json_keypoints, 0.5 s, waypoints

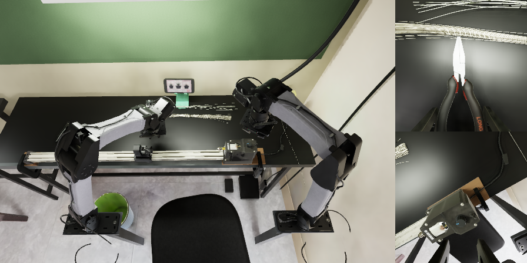R 280 -217 195, 11 -11 -99, -52 -86 3, 34. L 380 193 58, 41 18 -90, 20 -97 -11, 53. Camera -141 -15 909, 51 1 -86, -1 -100 -2
{"right": {"points": [266.1, -204.3, 313.1, 293.4, -194.3, 193.6, 265.7, -240.2, 195.5]}, "left": {"points": [331.1, 171.3, 165.7, 387.2, 157.5, 54.3, 372.3, 228.7, 62.0]}}

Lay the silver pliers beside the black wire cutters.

{"right": {"points": [266.1, -204.3, 313.1, 293.4, -194.4, 193.6, 265.7, -240.2, 195.5]}, "left": {"points": [329.8, 384.0, 178.9, 385.6, 353.1, 72.5, 384.5, 415.7, 72.2]}}
